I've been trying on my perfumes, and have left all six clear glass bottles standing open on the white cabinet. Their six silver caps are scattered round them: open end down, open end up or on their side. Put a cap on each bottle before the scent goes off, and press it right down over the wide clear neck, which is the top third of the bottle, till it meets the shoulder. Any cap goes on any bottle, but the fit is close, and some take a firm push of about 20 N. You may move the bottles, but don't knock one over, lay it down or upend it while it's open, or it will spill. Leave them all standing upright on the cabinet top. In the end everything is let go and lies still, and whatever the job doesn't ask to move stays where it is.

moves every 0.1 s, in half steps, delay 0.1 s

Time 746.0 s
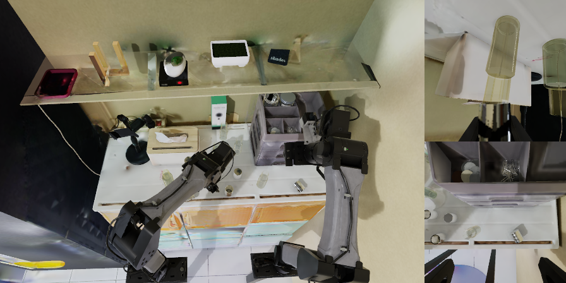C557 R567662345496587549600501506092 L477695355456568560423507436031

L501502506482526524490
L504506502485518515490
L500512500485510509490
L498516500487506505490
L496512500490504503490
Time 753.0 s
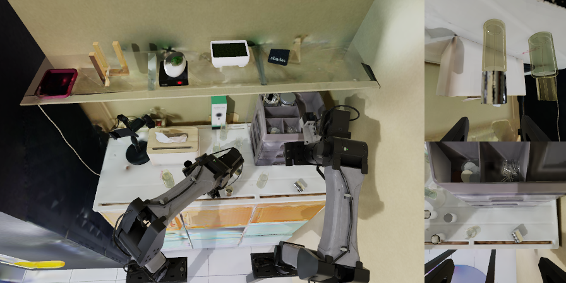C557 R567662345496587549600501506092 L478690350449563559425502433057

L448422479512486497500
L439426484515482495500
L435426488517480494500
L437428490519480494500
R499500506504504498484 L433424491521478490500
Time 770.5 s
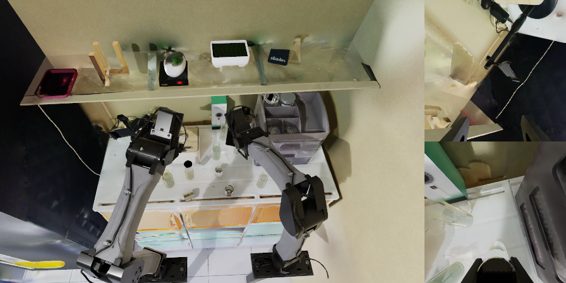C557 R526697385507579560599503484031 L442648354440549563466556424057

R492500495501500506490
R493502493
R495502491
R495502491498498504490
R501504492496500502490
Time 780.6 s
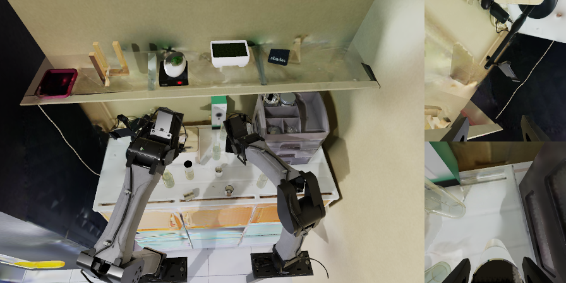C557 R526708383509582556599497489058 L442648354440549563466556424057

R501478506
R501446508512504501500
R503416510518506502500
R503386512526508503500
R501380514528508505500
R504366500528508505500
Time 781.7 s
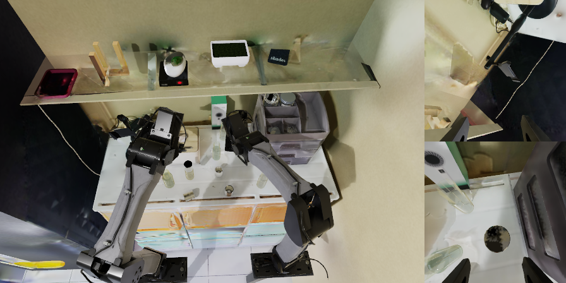C557 R525691375509579560599497490058 L442648354440549563466556424057

R520406440510510503500
R518406439510508503500
R527400432509506509500 L509522495492498497500
R537400429507504513500 L517542492484496494500
R539410433505504515500 L519554488481494492500
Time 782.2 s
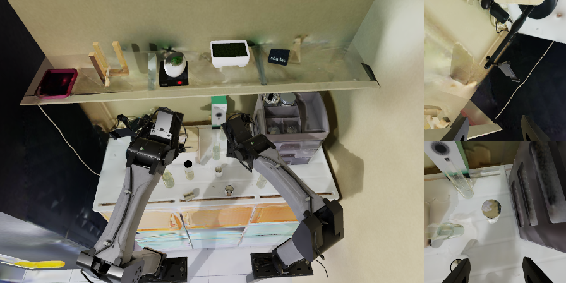C557 R527684364509581557599496490058 L442649354440550562468556424057

R549416432503500512500 L530558483481492486493
R559424435501498508500 L535554475486488479493
R564430438501496506500 L535548471488486475500
R568428440504496504500 L541548472491482471500
R570426441504494504500 L549550471491480469500
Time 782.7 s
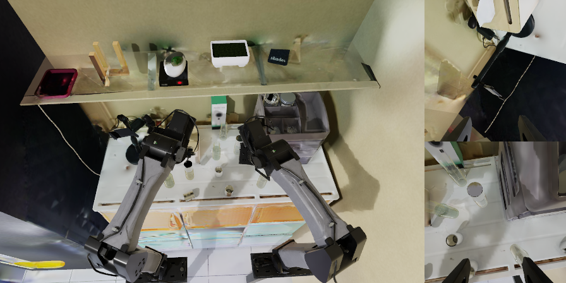C557 R535677353505584555600500492058 L448658352442560555476552418052

R570428445506494503500 L553550471491480467500
R572436443504496502500 L557554469491478467500
R572444441502494502500 L557554467489476465500
R564452446500496502500 L553548469491476469500
R564456444500496500500 L557550469489474467500
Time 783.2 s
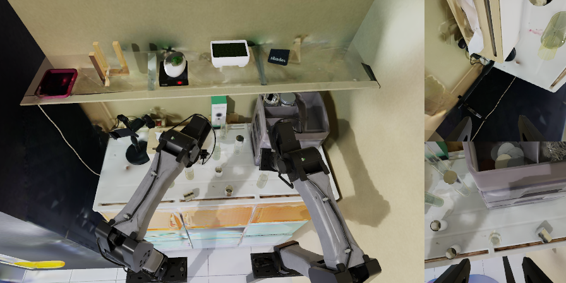C557 R551672344505587550600499491058 L460669349450573547496552415052

R564456444502496500500 L561552468487472467500
R555456449504496500500 L553544469487476471500
R549456455506498501500 L557548467487474471500
R544460460506498501500 L560548464485472470500
R537462467506500501500 L555542467484474474500
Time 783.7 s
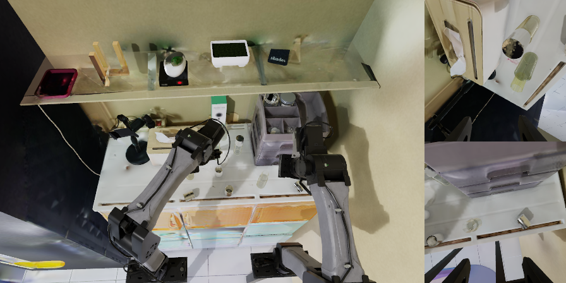C557 R563671337506589544599499488058 L471677347458582539515548414052

R529442471516500498500 L560546466482472474500
R521420474528500497500 L562548464483470472500
R518416476531502495500 L554540465484474476500
R510430479526502497500 L561542470484474474500
R502448484520500498500 L569544475485472472500
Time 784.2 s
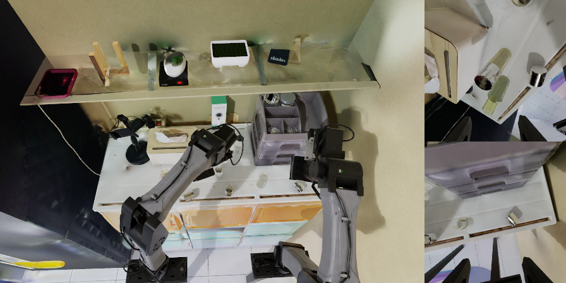C557 R569665333509587549599498486058 L483686343468591528536539415052

R501462488514500497500 L568542481487472473500
R501470490510500499500 L578542486489472469500
R501478492508502499500 L584542488489470467500
R501482494506502501500 L580536488489472469500
R501482494508502501500 L576548479485472472500
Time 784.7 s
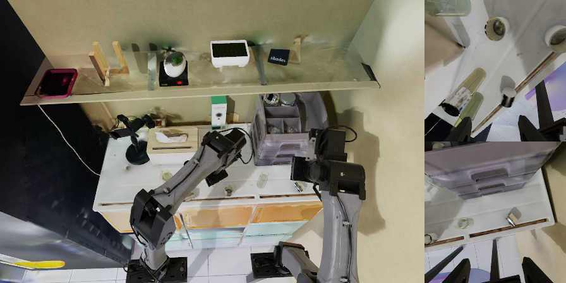C557 R569665333508587549599498486058 L496695341479596518553526420052

R503480494508502501500 L571556471480470474500
R501480494508502501500 L561556468478472478500
R501480494508502501500 L565556468476472478500
R503480494508502501500 L567552472476472478500
R503480494508502501500 L557540475482478480500
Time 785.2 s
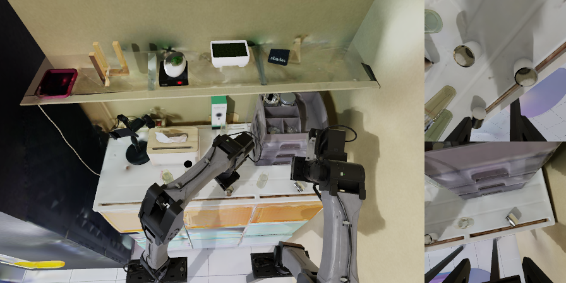C557 R569666333508587548599498487058 L508703339491599508568512428052

R503480494508502499500 L548536481483482484500
R503480494508502499500 L540534484485484486500
R503480494508502499500 L528532485485488490500
R503480494508502499500 L519532486486492495500
R503480494508502499500 L511528487488496499500
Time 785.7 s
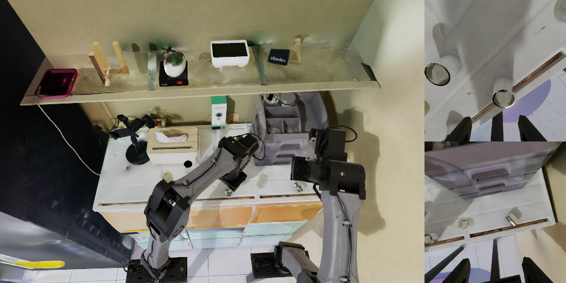C557 R569666333508587548599499486058 L514707338498600505574504433052

R503480494508502499500 L506534482488498503500
R503480494508502499500 L502538478485498505500
R503480494508502499500 L500538476483498506500
R501482494506502499500 L500534476483498506500
R500484496 L500528478485498505500
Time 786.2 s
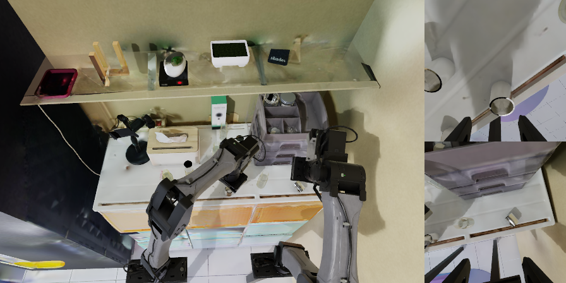C557 R569664333508586550599499486058 L514711338497600502575503434052

R500490498 L500520478488500503500
R500496498 L500512480490500501500
R500496500 L502504484492500499500
R500496500 L501498486494500497500
R500496500 L501498486494500497500
L501498486494500497500
L501498486494500499500
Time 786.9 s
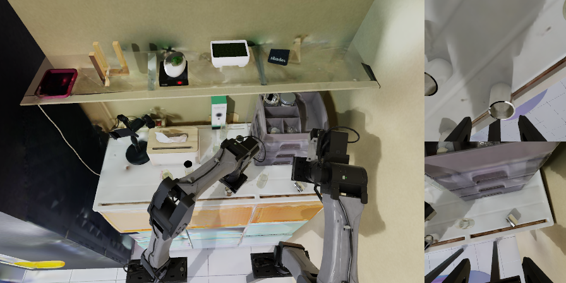C557 R569664332508586551599499486058 L514712338497600502575503434052

L501498486492500499500
L499498486494500499500
L499498486494500499500
L499498486494500499500
L499498486494500499500
L499498486494500499500
L499498488
L499498488
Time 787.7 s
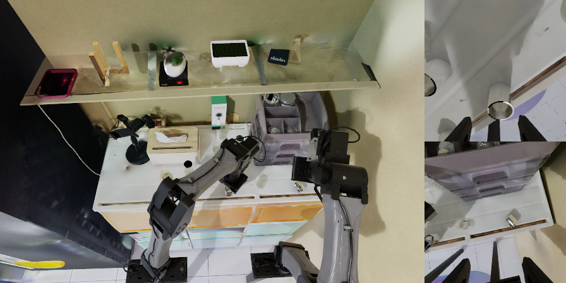C557 R569663332508586551599499486058 L515712338498600501575502434052

L497498488
L497498488
L497498490
L497498490
L497498490
L497498490
L497498490
L497498490
L497498490
L504502496500502498500
L512506505505502494500
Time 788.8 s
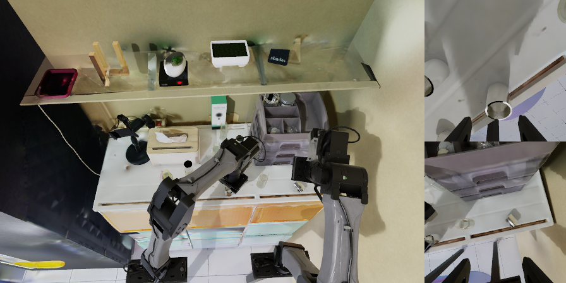C557 R569663332508586551599499486058 L515712338499600500575501434052

L510524501503502494500
L510538499
L508528501
L512524503505502494500
L513520507505502494500
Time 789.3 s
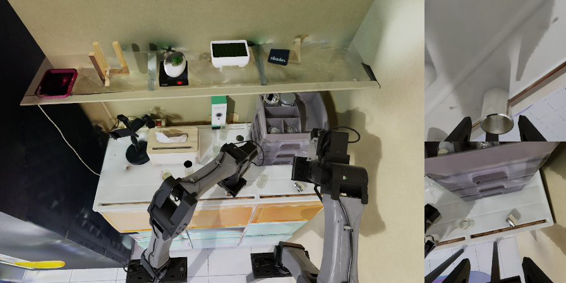C557 R569663332508586551599499486058 L515718336498600499575500434052

L510520505505502494500
L508520503
L506520503
L506514503
L505508507504500496500
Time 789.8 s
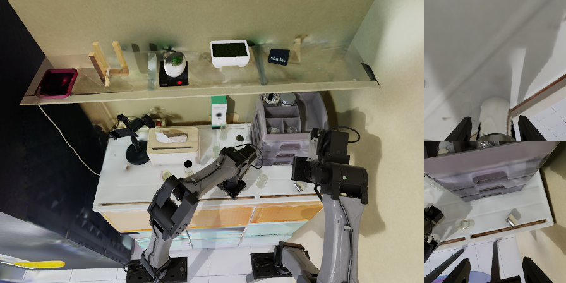C557 R569663332508586551599499486058 L514722335498600498575500434052

L501504508504500498500
L501502508
L499502506
L498504502502500502490
L496508500500500504490
L496506500500500502460
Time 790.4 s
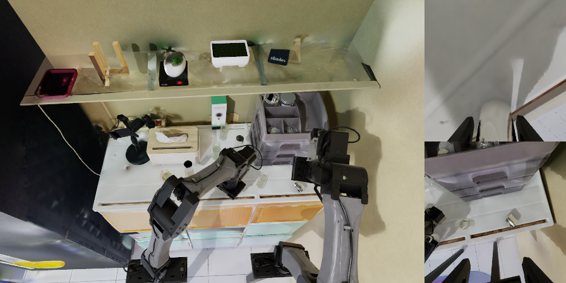C557 R569663332508586551599499486058 L514723335498600498575500434042

L496506500500500502460
L496506500500500502470
L496506500500500502470
L496506500500500502470
L496506500
L496506500
L498506500
L496506500
L498506500
L498506500
L496506500
L498506500
L498506500
L498506500
L498506500
L498506500
L498506500
L494478497
L492448495502500498490
R500502502 L494432497501500492490
R500506502 L494418501501502486490
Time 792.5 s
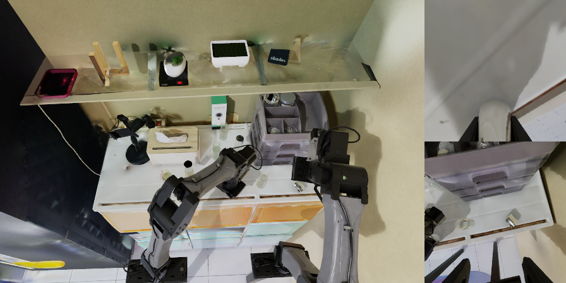C557 R569663332508586551599499486058 L513722335497600497575500434031

R502506502 L508408517511502469490
R502506502 L520404526519500454490
R500506502 L520402526524498444490
R500506502 L518408524524500438490
R500506502 L518408522524502436490
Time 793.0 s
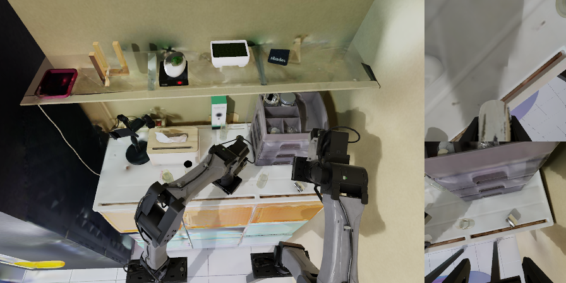C557 R569663332508586551599499486058 L512712335516599502576490436031

R502506502 L520406524525502434490
R490510503495502510500 L524402524527502434490
R475512506490504517500 L524400522529504432490
R459512504489506529500 L522396520529502432490
R447510503488508537500 L518394520529500432490
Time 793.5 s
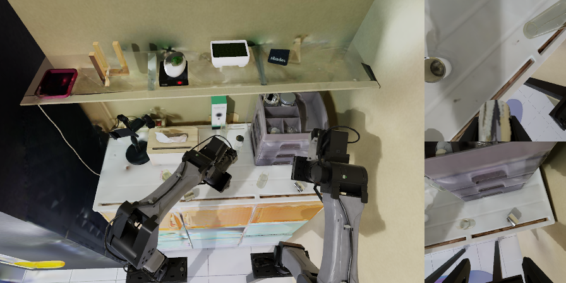C557 R568664333507587549598502483058 L510703336545588511573471438031

R432508501489508547500 L518388520531502433490
R422504500491510553500 L518386520533504431490
R418514498484510557500 L516384518533504431490
R414524498478512558500 L513380515535506431490
R414514512484510559500 L511374513537508433490
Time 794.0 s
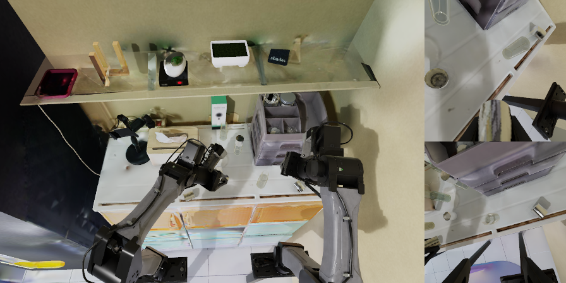C557 R558664334489588546594525476058 L508696337568570521564456438031

R415504526492508558500 L507370511539508433490
R416492518496508558500 L503370506538510435490
R415484510500508558500 L498370502540510438490
R415484508498506560500 L496372500540512442490
R415484508496504560500 L492372497539512446490
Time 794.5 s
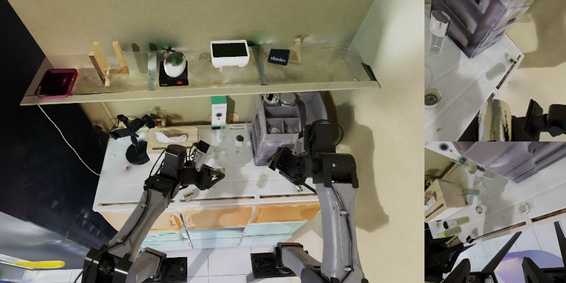C557 R544664335463582544578553467058 L505685338587540529548443434031

R417482510494504560500 L492378495539514452490
R416484512492502560500 L491386493536514457490
R419482510490502561500 L489394489534514461490
R421478508492500562500 L487400487532514465490
R423474507492498562500 L489410487529512471490
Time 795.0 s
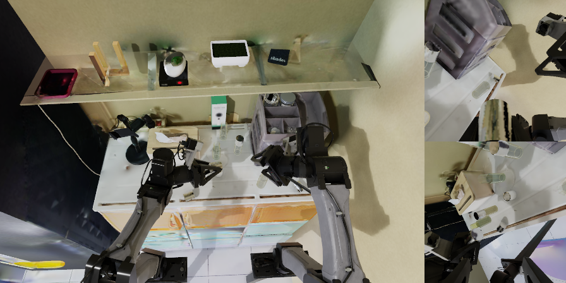C557 R532663336441570541556572458058 L503677339594516530533437429031

R423472507492496560500 L489418489526512476490
R425470505490494559500 L491432491522508482490
R427468503490494559500 L490448495519506488490
R434470502490492557500 L494458495517504492490
R438472502489492553500 L496462496517504496490
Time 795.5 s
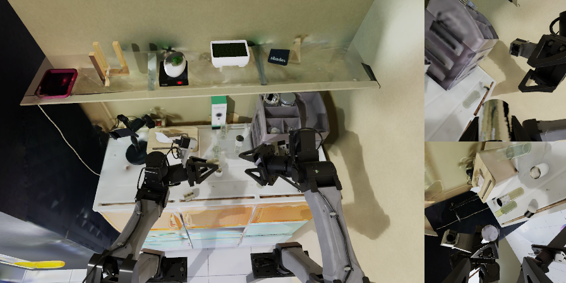C557 R522661337423552537530581450058 L501671338596506528526437427031

R443478502492490543500 L496466498516504498490
R449484503495490534500 L496468498514504497490
R460488500497490526500 L496466498514502497490
R468492499500492518500 L496468500514502497490
R472496499501492512500 L498468500514502497490
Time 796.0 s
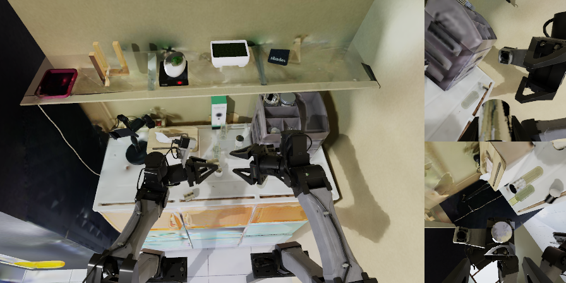C557 R515661338415542533518581444058 L501671338596506527525437427031

R474500497501490510500 L498466500516502498490
R478504498501490508500 L498468500516502498490
R480510498499490506500 L496468500516502498490
R478512496500490504500 L496468500516502498490
R480512496500490504500 L498468500516502498490
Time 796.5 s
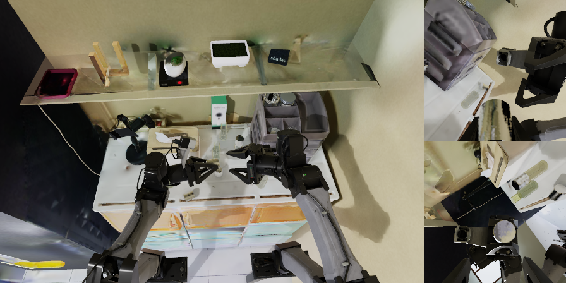C557 R513661338414540532516581443058 L501671338596506527525437427031

R484512498500492504500 L496468500516502498490
R488512503500494504500 L496468500516502498490
R490510503500494504500 L498468500516502498490
R490510503502494504500 L498468500516502498490
R490510503502494504500 L496466500516502498490
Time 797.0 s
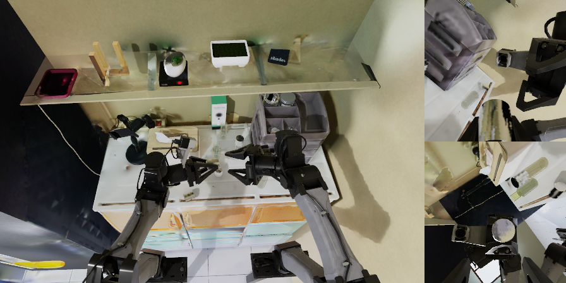C557 R512661337413540530517581443058 L501671338596506527525437427031

R490510501502494504500 L496468500514502497490
R490510501500494504500 L498468500514502497490
R490508501502494504500 L498468500516502498490
R490508501502494504500 L496468500516502498490
R490508501502494504500 L498468500516502498490
R490508501502494504500 L498468500516502498490
R490508501502494504500 L496468500516502498490
R490504499502494502500 L496468500516502498490
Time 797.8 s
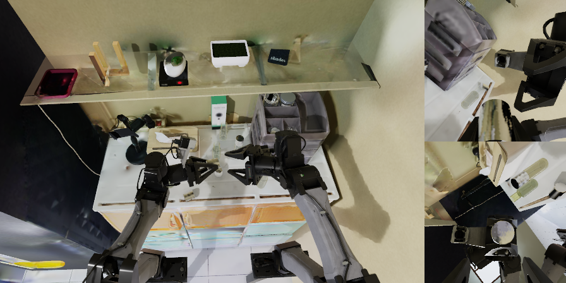C557 R512662337413539531517581443058 L501671338596506527525437427031

R490502499502494502500 L498468500516502498490
R492502499502494502500 L496468500516502498490
R492502499502494502500 L496468500514502497490
R492502499502494502500 L498468500514502497490
R492502499502494502500 L496468500516502498490
R492502499502494502500 L498468500516502498490
R492502499502494502500 L498468500516502498490
R494502499502494502500 L496468500516502498490
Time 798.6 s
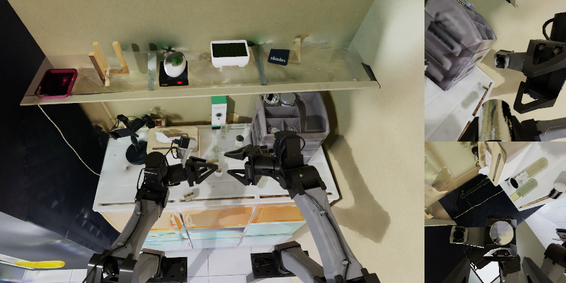C557 R511662337413539530517581443058 L501671338596506527525437427031

R496502500 L496468500516502498490
L496468500516502498490
L496468500516502498490
L498468500516502498490
L498470500514502497490
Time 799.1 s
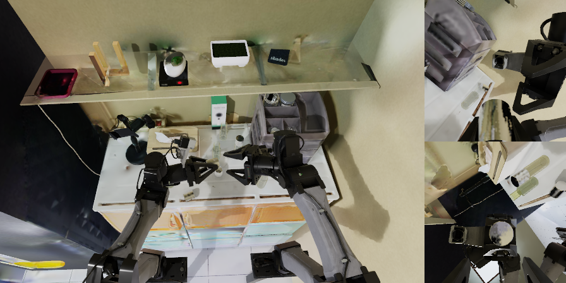C557 R511662337412538528517581444058 L501670338596505527524438425031

L500474498510502499490
L500476500508500499490
L500478500508500499490
L500478500508500499490
R493500509502502502500 L500478500508500499490
R484502517506500503500 L500478500508500499490
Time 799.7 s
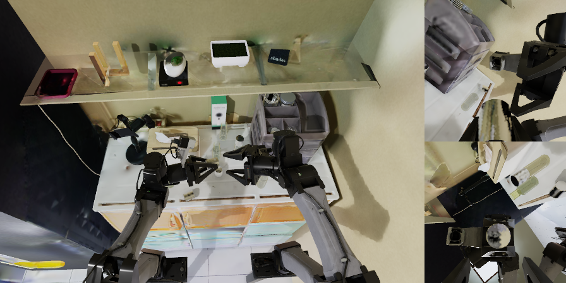C557 R510662337412538528518581445058 L501670338596504527524439424031

R472510521506500503500 L500478500508500499490
R464512523 L500478500508500499490
R470510521 L500478500508500499490
R476508522500508500500 L500480500508500499490
R482508520500510500500 L498482500506500499490
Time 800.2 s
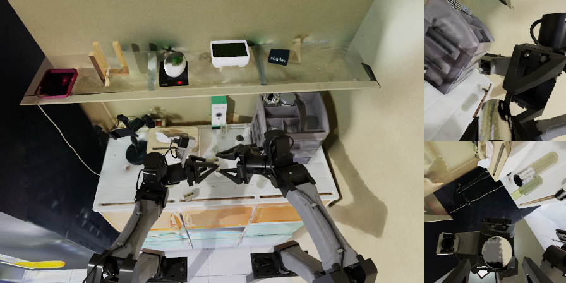C557 R504665339410536525519583448058 L501669338596504527524440424031

R482510516498508500500 L500484500
R486510515498508500500 L500484500
R488508515496508500495 L498486500
R489508511496508498495 L498486500
R489508511496508498500 L500486500
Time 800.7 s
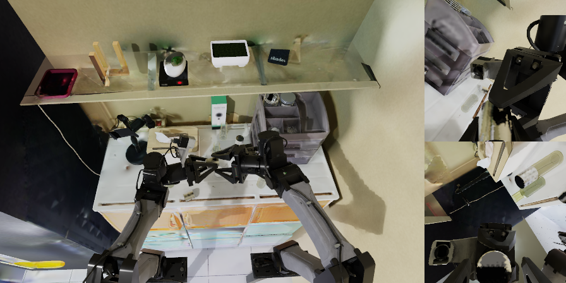C557 R501667340410536525518583447053 L501669338596504527524440424031

R491508509496506498495 L500486500
R495508510496506498495 L500486500
R499506508496508498495 L500486500
R499504508496508498500 L500486500
R499504506496506498500 L500488500
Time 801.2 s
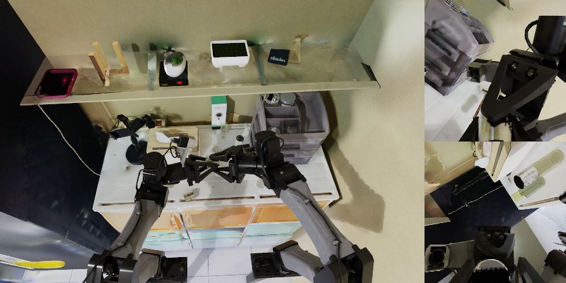C557 R500668340410536524519583447047 L501668338596503527524441423031

R501502506496506498500 L500492500
R501504506496506498493 L500492498
R501506506494508497493 L500492498
R502508504494508497460 L498492500
R502510502492508497460 L498492500
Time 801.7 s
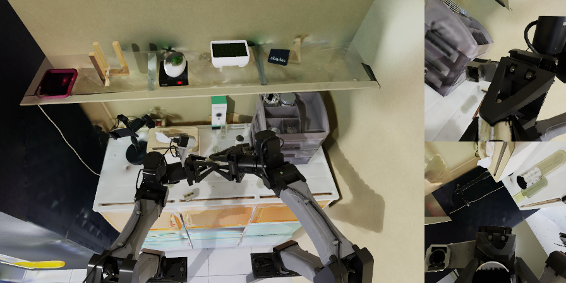C557 R499667341410535525518584449033 L501668338596503526523440423031

R504514500490506495467 L500492500
R504514500490506495467 L500492500
R504514500490506495467 L498492500
R504514500490506495490 L500492500
R504514500490506495490 L500492500
R504514500490506495490 L500492500
R504512500490506497490 L500492500
R502512498490506497490 L500492500
R502512500492504497490 L500492502
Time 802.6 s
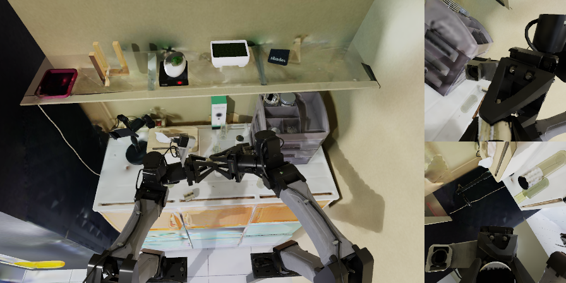C557 R499667341410535525518584448033 L501668338596504526523440423031

R502512500492504497490 L500492500
R504512498492504497490 L500492500
R504510498492504497490 L500492500
R502512498492504497490 L500492500
R502512498492504497490 L500492502
R504510500492504497490 L500492500
R502510498492504497490 L500492500
R502510498492504497490 L500492500504500500528
R504512500492504497490 L500492500504500500528
R502510498494504497469 L500492500504500500523
R500502498498500500469
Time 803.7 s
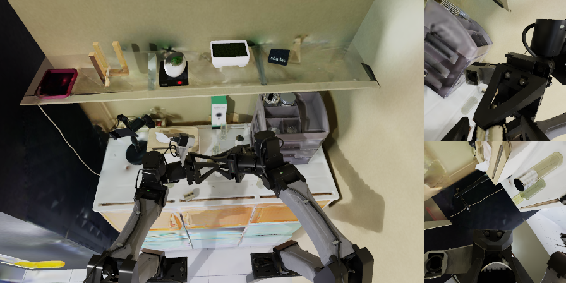C557 R500669341411537527518581445032 L501666338596502527523442422057

R500500498500500500469 L500510498
L500510500
R498494500504496502490 L491512487498504502500
R496490500508494505490 L484514474498506502500
R496490500508494505490 L469518469496508502500
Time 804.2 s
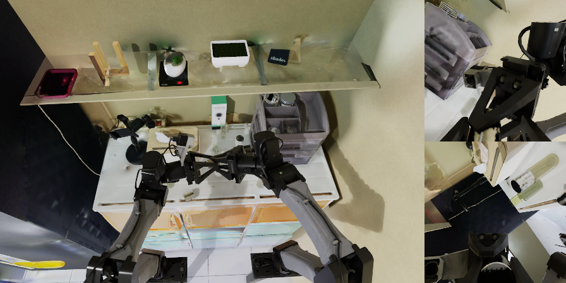C557 R500669341411538526518581444032 L500665338596502527523443421057

R496490500508496505490 L459526466492508503500
R498492502508496503490 L455520471491504505500
R498490504508498503490 L456514478489500505500
R498488504510498503490 L462524496483490508500
R498488504510498503490 L469528513481480510500
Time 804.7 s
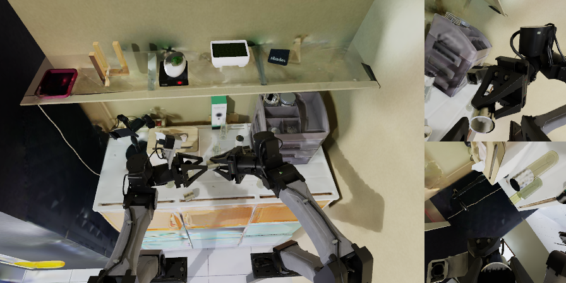C557 R500670341411538525518580444032 L490663335595503531528446420057

R507468491510496503490 L483532512479480514500
R514448479510494505490 L491536507476480518500
R525444474508494501490 L491538507476480520500
R531434473512496499490 L489540505476478522500
R554442481519504488490 L486544503473478526500
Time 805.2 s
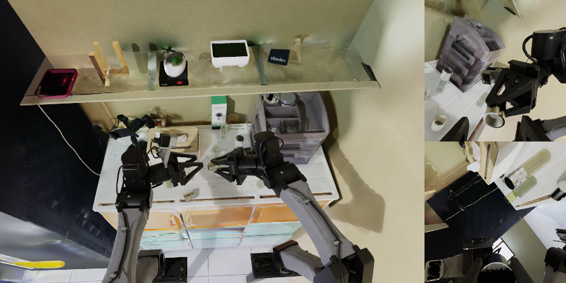C557 R502668339412541524520578441032 L488662337590513542542446427057

R574460487520510476490 L484544498473478528500
R589480491523514468490 L480548500471478531500
R595496491524514464490 L480558502467480533500
R577500489521508470490 L482560500467484527500
R575500493521506468490 L480560498467486529500
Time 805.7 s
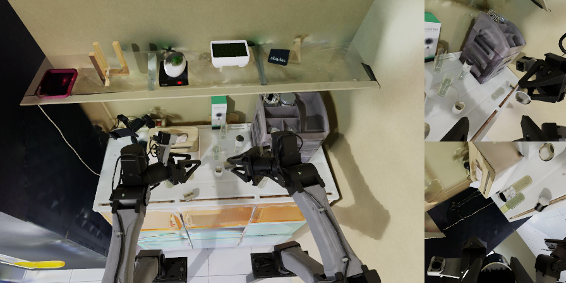C557 R517668338423554535528577443032 L484662338580530552560449438057

R579498498523504466490 L477558494467484531500
R574492501523504470490 L481548492471486529500
R576498505521504470490 L479544488473488531500
R575504511519502470490 L475544486471486531500
R579510518515502467490 L473544487471486533500
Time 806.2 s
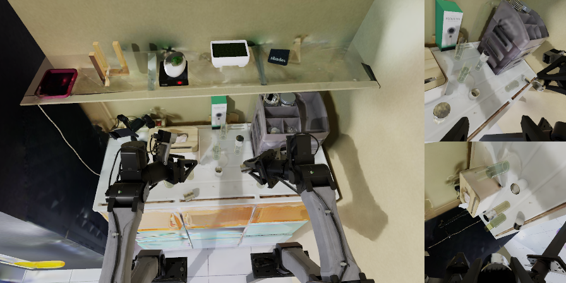C557 R531674340437565542538573444032 L480663338568546557574456449057

R579516516513502467490 L471542485471486533500
R579524514511500467490 L471542485470488535500
R581530510509500469490 L470542483470486535500
R558522506508498477490 L475544484473490528500
R557522516512498475490 L474544481473490528500
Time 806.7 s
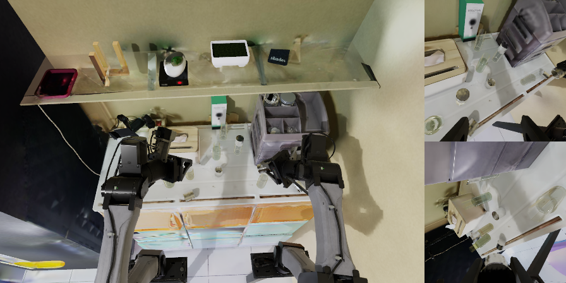C557 R546679343452574547548567443032 L476662337552561559585467459057

R562520526517498473490 L472540483471490529500
R575520539519500470490 L472534483473490531500
R559510538520498476490 L477534486475494526500
R549514535520496478490 L470538481473490530500
R543518530518496480490 L468538481471488531500
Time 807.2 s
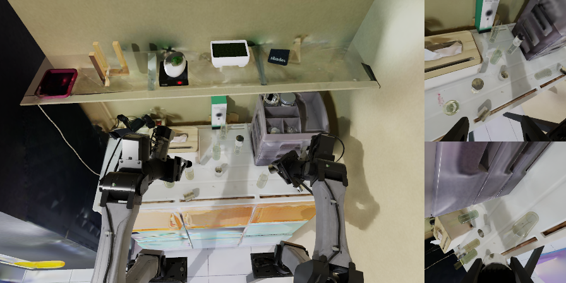C557 R555685345462578550555562444032 L471662336539571559592477467057

R539518528516496481490 L470536481471490531500
R522514524518492482490 L466534481471488533500
R506508521520488484490 L462534480468486535500
R500502518519488488490 L468534481471486531500
R496494516519490490490 L472534481471488525500
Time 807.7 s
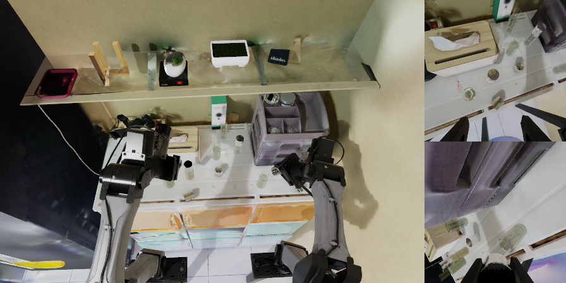C557 R558691346466580549560559445032 L468661336524579556596490473057

R492488515519490492490 L476536482474490522500
R491488513517490494490 L479532486476492520500
R491486513517490494490 L483532488476494518500
R493486511517490494490 L491526491479496514500
R493488509517490494490 L495524493481496512500
